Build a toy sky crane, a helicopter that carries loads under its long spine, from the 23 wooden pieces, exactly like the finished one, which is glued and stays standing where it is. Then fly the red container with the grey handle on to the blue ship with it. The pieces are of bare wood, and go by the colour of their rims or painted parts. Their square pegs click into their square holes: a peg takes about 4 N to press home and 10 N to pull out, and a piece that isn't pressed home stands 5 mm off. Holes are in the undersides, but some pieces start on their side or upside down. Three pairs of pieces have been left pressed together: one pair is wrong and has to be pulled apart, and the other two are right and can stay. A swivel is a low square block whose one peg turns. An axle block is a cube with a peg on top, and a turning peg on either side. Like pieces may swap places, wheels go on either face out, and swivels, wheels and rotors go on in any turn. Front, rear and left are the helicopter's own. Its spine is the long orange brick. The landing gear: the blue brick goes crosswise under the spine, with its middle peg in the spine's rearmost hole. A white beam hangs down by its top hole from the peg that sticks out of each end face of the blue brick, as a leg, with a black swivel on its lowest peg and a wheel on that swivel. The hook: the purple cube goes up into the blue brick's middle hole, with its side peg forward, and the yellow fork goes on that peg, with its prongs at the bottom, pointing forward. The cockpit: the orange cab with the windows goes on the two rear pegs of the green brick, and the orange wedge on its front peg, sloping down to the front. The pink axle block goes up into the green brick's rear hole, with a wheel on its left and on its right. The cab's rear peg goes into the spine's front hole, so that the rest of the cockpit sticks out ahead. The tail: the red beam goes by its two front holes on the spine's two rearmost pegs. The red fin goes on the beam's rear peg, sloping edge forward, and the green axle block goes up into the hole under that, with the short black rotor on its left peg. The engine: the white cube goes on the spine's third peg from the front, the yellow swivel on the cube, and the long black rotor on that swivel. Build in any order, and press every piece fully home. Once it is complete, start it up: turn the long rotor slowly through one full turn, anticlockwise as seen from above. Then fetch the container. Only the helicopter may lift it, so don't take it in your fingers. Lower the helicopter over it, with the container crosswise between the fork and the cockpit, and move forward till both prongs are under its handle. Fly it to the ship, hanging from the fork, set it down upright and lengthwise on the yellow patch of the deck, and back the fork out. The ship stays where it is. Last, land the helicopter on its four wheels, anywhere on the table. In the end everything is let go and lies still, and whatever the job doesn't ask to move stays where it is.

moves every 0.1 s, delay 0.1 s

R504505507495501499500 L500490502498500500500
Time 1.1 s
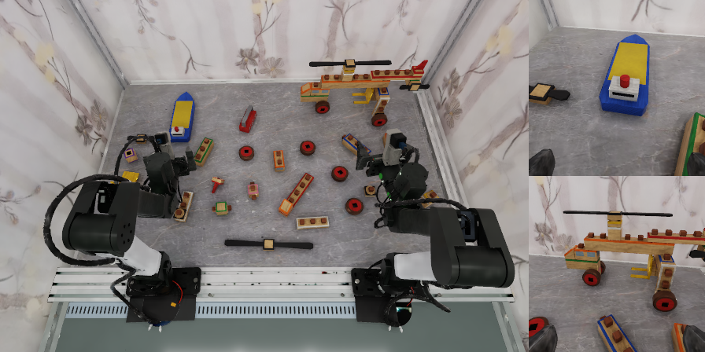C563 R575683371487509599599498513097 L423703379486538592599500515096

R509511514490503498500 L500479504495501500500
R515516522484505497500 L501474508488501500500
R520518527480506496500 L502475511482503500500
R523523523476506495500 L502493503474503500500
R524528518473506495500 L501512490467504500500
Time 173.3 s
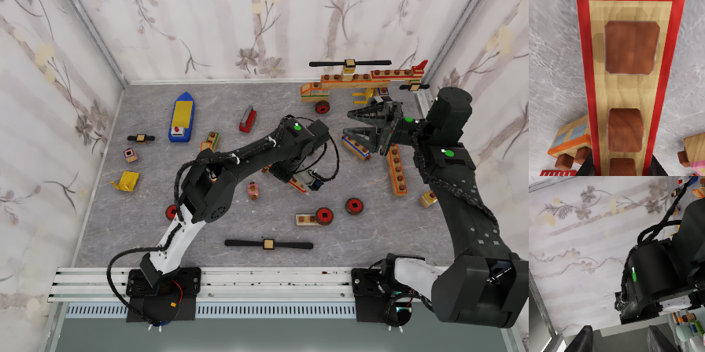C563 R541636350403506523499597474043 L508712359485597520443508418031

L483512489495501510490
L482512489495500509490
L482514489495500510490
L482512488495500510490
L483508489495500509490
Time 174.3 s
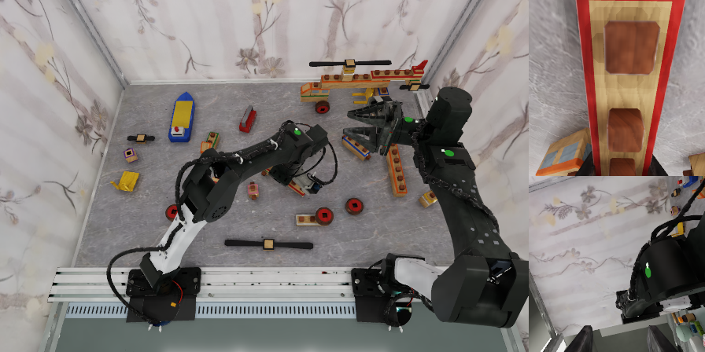C563 R541636350403506523499597474043 L508716359484597520442508419031

L485502489495500508490
L488501491496500506490
L491500493497500505490
L492500494497500504490
L493500495498500504490
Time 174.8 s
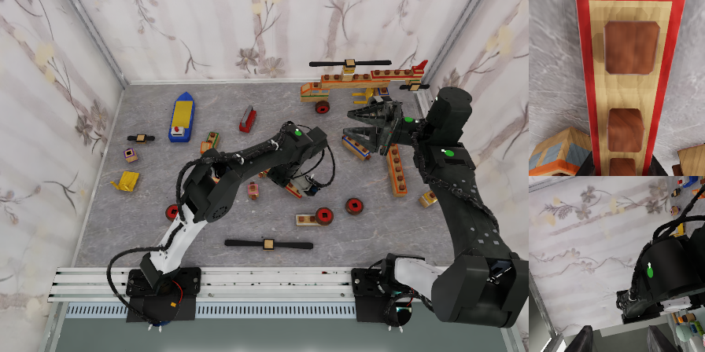C563 R541636350403506523499597474043 L505716357479596518442502418031

L497500498
hold
hold
hold
hold
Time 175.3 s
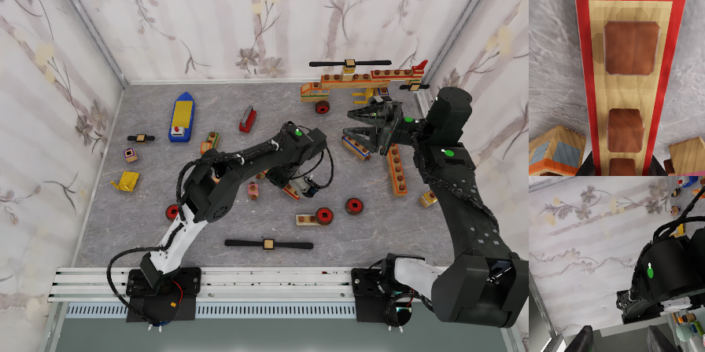C563 R541636350403506523499597474043 L504716356477596516442500418031

L500501500500500500519
L500500500500500499519
L503487498500500499518
L508474497
L509463501502496497508
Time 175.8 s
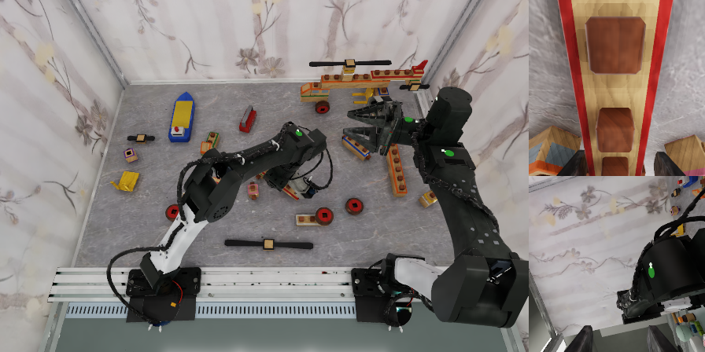C563 R541636350403506523499597474043 L504715355475596515442498419049

L508459505504492496508
L498468512506484497505
L489478518507478497500
R496506503504501498515 L484484522508475497500
R492511506509502496515 L481485527509472496500
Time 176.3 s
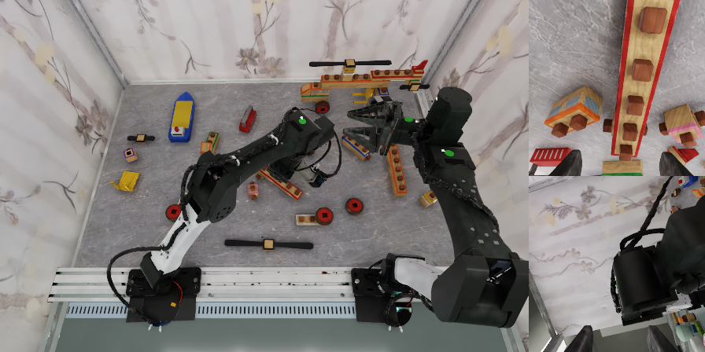C563 R541636350403506523499597474049 L506703358476595519452505412057

R487519511515503493509 L480482531511471494500
R482526513520504491500 L481481531512471494500
R481533514522506488500 L481481529512471493500
R482537514523507487500 L482481529512471493500
R484538514524507486500 L480482528512471493500
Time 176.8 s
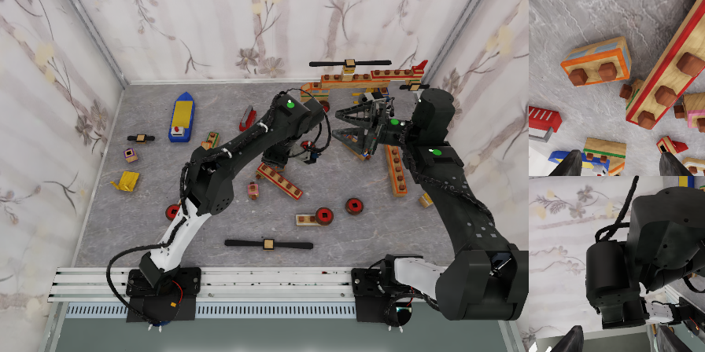C563 R535641353404509526507599492057 L499698368474594521479516403057

R484538514524506485500 L479483528512471494500
R485539512524505484500 L475487525512471495500
R485538510525504483500 L472491522511471496500
R486538508525504483500 L469494519509471497500
R486538506525503482500 L469496520510470497500
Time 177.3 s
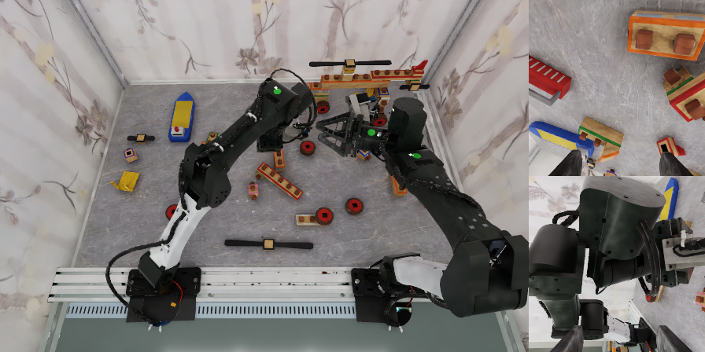C563 R528653356407518533525595517057 L493694377472593525511529405057

R487537505524502482500 L469497520510470497500
R488536504524502482500 L469497520511470497500
R489536503524501481500 L469496519512470496500
R490536502524501481500 L468494519512471496500
R491535501523500480500 L468495519513471496500
